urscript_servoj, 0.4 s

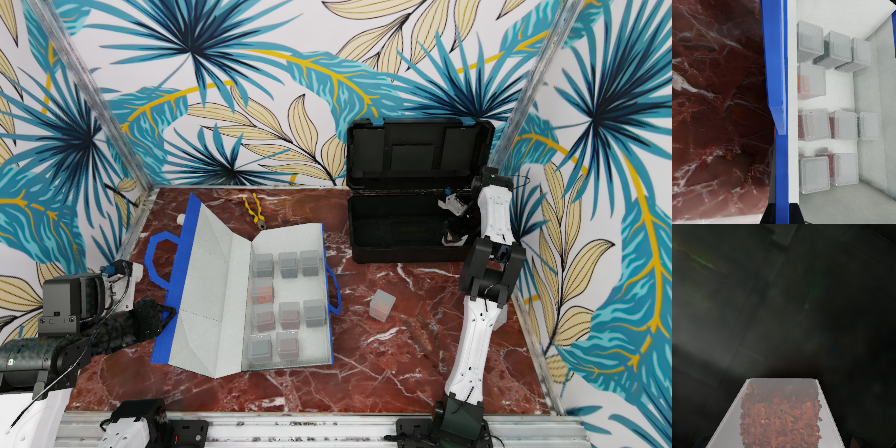R joints -17 149 145 -78 -9 -46, 512 -433 46, 14 11 -98, 49 -87 -3, 67. L joints 3 39 59 -70 22 -18, 176 248 245, 59 -34 -73, 7 -88 47, 5. Camera -111 -66 884, 62 -1 -78, 0 -100 1
servoj([-0.2942, 2.6059, 2.5259, -1.3606, -0.1545, -0.7963]) # right
rq_move(69) # right
servoj([0.0607, 0.6801, 1.0231, -1.2264, 0.3907, -0.3185]) # left
rq_move(242) # left

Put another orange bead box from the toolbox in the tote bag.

servoj([-0.2895, 2.5874, 2.5313, -1.3681, -0.1466, -0.7970]) # right
rq_move(143) # right
rq_move(255) # left
